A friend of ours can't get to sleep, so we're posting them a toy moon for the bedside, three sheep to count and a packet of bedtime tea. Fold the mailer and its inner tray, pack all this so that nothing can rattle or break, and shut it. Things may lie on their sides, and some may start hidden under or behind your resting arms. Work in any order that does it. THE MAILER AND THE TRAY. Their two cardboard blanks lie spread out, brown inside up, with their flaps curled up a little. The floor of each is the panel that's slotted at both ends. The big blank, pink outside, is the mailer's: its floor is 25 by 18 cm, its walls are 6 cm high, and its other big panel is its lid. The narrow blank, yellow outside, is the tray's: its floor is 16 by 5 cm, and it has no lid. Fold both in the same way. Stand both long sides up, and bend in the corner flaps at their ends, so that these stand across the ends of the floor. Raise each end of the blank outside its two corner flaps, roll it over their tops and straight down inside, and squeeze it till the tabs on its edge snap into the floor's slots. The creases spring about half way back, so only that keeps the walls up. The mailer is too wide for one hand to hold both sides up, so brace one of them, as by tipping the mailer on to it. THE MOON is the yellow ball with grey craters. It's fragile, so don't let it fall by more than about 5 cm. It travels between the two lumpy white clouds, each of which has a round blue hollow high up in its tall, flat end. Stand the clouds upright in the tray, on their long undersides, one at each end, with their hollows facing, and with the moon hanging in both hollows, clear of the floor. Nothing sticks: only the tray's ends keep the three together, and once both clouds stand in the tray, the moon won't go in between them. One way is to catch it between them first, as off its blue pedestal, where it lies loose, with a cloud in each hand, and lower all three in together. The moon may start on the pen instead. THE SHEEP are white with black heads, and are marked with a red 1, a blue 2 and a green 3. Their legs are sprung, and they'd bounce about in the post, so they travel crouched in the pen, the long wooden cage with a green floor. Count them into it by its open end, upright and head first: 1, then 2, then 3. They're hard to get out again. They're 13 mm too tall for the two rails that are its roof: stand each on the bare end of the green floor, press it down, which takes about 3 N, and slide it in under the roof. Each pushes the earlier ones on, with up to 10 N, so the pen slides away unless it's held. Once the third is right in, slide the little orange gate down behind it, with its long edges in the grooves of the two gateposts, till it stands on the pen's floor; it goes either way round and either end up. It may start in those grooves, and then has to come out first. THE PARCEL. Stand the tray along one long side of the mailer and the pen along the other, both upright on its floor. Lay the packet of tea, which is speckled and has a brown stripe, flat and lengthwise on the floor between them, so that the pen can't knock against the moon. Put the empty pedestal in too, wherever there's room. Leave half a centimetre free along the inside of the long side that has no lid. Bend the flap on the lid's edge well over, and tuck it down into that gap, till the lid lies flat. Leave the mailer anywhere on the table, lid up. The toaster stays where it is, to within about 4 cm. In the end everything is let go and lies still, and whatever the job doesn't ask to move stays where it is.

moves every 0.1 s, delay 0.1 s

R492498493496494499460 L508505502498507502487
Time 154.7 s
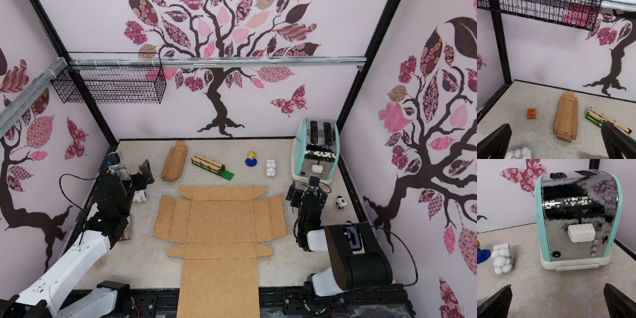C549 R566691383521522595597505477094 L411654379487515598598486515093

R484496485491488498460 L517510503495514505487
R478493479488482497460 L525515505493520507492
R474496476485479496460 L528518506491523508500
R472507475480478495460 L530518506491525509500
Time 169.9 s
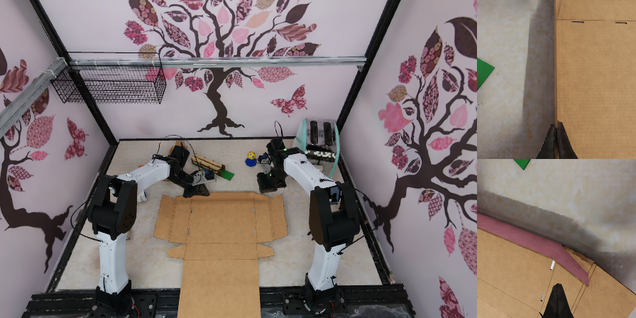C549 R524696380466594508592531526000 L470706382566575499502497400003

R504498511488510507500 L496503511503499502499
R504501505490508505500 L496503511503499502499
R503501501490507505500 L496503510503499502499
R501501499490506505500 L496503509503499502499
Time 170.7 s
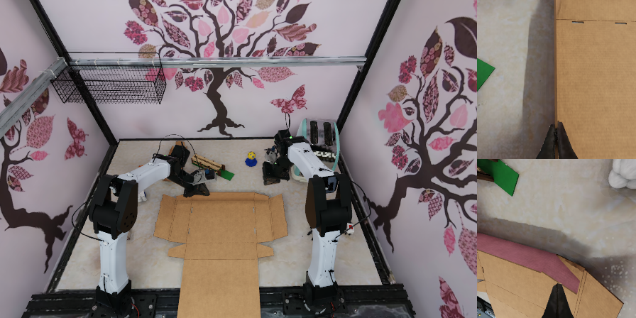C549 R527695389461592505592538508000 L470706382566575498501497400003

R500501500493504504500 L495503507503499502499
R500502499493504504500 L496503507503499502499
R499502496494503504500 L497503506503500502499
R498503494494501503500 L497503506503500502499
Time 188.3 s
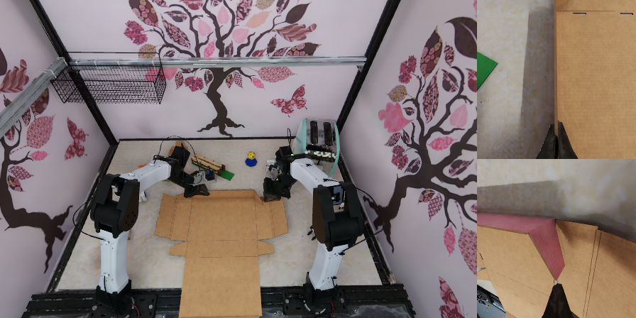C549 R528699371458591502591542505000 L469709384565576501502499400003

R510486468518480502500 L500498500
R507491472520479502500 L500498500
R505491478523478502500 L500498500
R504490483525478503500 L500498500
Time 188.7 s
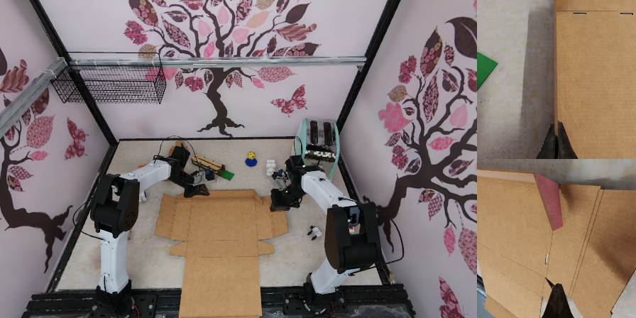C549 R532699357455589506587542528000 L469709384565576501502499400003

R504489484526478503500 L500498500
R504489484526478503500 L500498500
R503490483526478503500 L500498500
R503490482525477503500 L500498500
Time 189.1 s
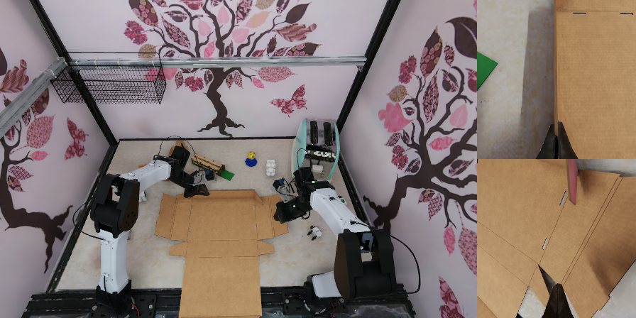C549 R535698349451586514578536551000 L469709384565576501502499400003

R503491482525477503500 L500498500
R503491481525477503500 L499498500
R502492479525477503500 L499498500
R502492478525476502500 L500498500
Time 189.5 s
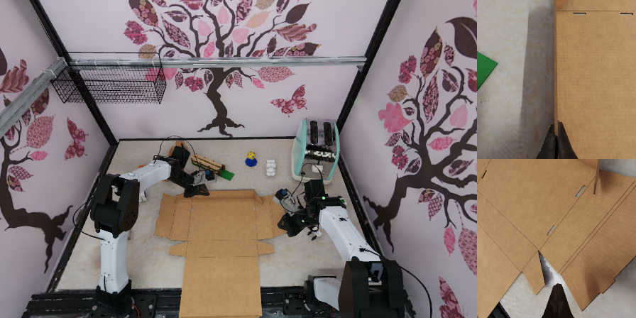C549 R537698342446582520568527568000 L469709384565576501502499400003

R501493477524476502500 L500498500
R501495474523476502500 L500498500
R501497471522476502500 L500498500
R499502473520477502500 L500498500
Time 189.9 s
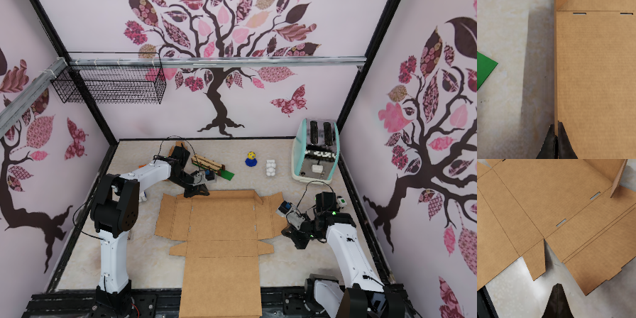C549 R540698335441576527553512584000 L469709384565576501502499400003

R496507476518478503500 L500498500
R492517483513483503500
R491523490510488502500 L500498500
R491528498508492501500
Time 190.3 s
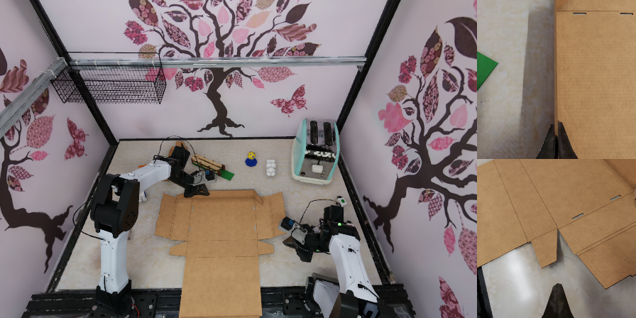C549 R539705328436573524540505592000 L469709384565576501502499400003

R492529505508496501500
R493523509508497501500
R494517510507498501500
R493508512508499501500
